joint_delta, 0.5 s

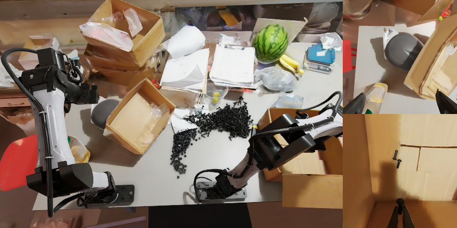R joints -69 99 83 -73 -2 -63, 117 -527 131, 5 -2 -100, -11 -99 1, 5. L joints 13 77 99 -84 6 11, 273 280 312, 48 2 -88, 3 -100 -1, 92. Camera -177 -34 865, 55 0 -83, -3 -100 -2

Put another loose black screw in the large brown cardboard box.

R512548358662521488495
